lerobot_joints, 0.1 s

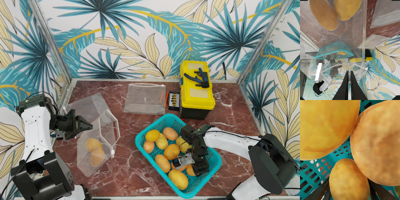R joints 35 92 50 -59 -5 -64, 157 -170 32, -21 -4 -98, 96 17 -21, 66. L joints 27 83 78 -89 47 -74, 257 294 232, 26 -67 -69, 96 27 10, 4. Camera -118 68 875, 63 -3 -78, -1 -100 3
{"right_j1.pos": 35.4, "right_j2.pos": 91.8, "right_j3.pos": 50.0, "right_j4.pos": -58.8, "right_j5.pos": -4.7, "right_j6.pos": -63.6, "right_grip.pos": 71, "left_j1.pos": 26.9, "left_j2.pos": 83.0, "left_j3.pos": 77.9, "left_j4.pos": -89.4, "left_j5.pos": 46.7, "left_j6.pos": -74.2, "left_grip.pos": 4}

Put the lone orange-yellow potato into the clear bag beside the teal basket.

{"right_j1.pos": 35.3, "right_j2.pos": 90.0, "right_j3.pos": 54.8, "right_j4.pos": -65.5, "right_j5.pos": -4.7, "right_j6.pos": -63.7, "right_grip.pos": 52, "left_j1.pos": 26.9, "left_j2.pos": 83.0, "left_j3.pos": 78.2, "left_j4.pos": -89.6, "left_j5.pos": 46.8, "left_j6.pos": -74.2, "left_grip.pos": 0}
